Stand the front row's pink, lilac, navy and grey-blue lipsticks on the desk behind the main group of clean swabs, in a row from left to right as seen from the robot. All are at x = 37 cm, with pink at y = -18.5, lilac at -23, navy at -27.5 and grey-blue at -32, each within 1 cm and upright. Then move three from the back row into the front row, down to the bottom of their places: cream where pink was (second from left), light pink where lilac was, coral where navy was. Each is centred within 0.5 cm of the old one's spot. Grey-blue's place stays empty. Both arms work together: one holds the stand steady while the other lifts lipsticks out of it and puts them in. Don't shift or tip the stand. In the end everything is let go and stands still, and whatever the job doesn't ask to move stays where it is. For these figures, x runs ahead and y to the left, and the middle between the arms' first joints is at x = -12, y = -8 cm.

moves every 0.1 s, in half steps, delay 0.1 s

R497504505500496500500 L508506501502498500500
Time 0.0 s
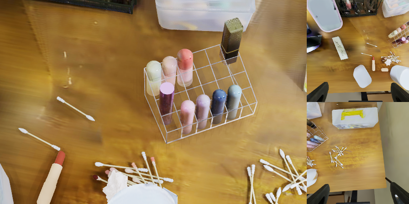C559 R575616309512588546596501473094 L441613344514587547596499473094

R493506507502492500500 L518512501504494499500
R484514518504484501500 L539528506510488499489
R478518527507474503500 L556532510520480497489
R476512530508474503500 L544514512524478497493
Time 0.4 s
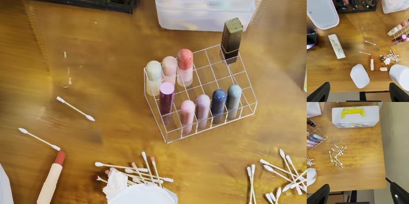C559 R575618309510588546597502475094 L446619343513589544596499473087

R471508535512470502492 L544508522530472496487
R465512539513466504492 L545510532532466495487
R462516542515462504495 L557524530532466495493
R468508533512470502500 L540510529527470494500
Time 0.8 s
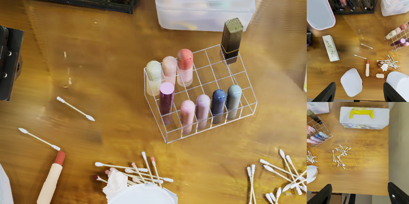C559 R572621313503588548599504487086 L456626342509586550598502478072

R469506535512470502495 L537506531531466491488
R467506539515466504495 L543506532533464491488
R462516542515462506500 L557520528533464493493
R467514535511470505500 L542510524529470492500
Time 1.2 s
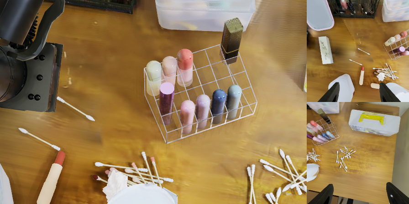C559 R569624317496585552600505500082 L465632344503581558599504488060

R465514537511468505495 L539514531529468492487
R465512539513466504495 L545520532529466492488
R462518542513462506500 L559532530529464494494
R466516533509470507500 L546522526523472495500
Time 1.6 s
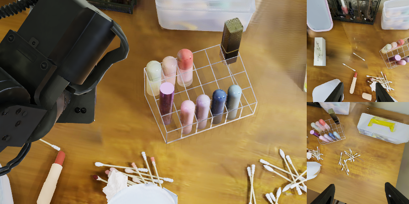C559 R565627322488584554599506513077 L473638345498575566600504498048

R465514535511468506500 L540522527525470492487
R463514536513466506500 L544520526529468492487
R457518541513462506500 L556532524529466494493
R464514533509468507500 L545526518523474495500
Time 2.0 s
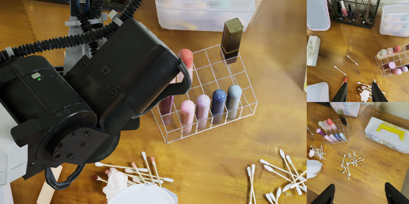C559 R562630326480582554596507526077 L482644347491570571600503509036

R462514534511466506491 L541522518525472494489
R460516534511464506491 L544516522529470492489
R457518537513460508500 L556524522529468494494
R451524541513456508500 L564532523529472494492
